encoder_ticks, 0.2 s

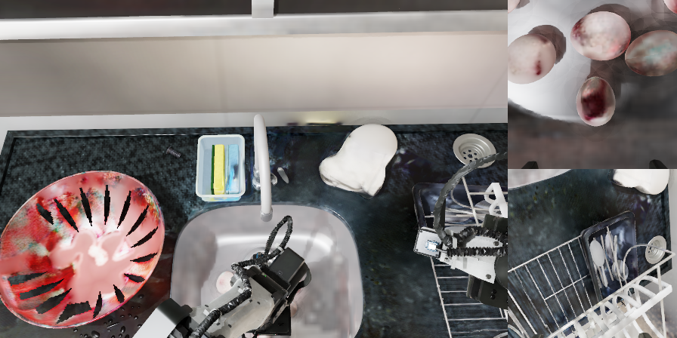R joints -14 77 98 -83 -5 -87, 276 -283 313, 47 -3 -88, 85 -26 46, 56. L joints -40 118 64 -36 0 -39, 263 12 -44, 2 0 -100, -2 -100 0, 67. Camera 77 19 912, 49 0 -87, -2 -100 -1
1890,2927,3165,1099,1990,1054,56,1596,3388,2780,1643,2043,1603,67

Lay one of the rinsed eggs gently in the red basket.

1890,2927,3165,1099,1990,1054,56,1591,3394,2786,1634,2050,1609,66
